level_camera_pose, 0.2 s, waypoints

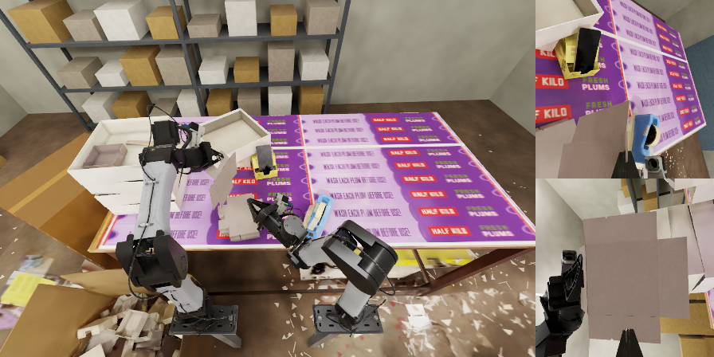R -72 627 434, -71 -18 68, -26 97 -1, 0. L -170 519 542, 62 52 58, 72 -67 -17, 1. Camera 860, -2 76 65, 100 2 0
R482657358429482568474597499000 L457630386562552558572433483001

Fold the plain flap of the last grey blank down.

R481655360430481569474597501000 L461624386562553559574436480000
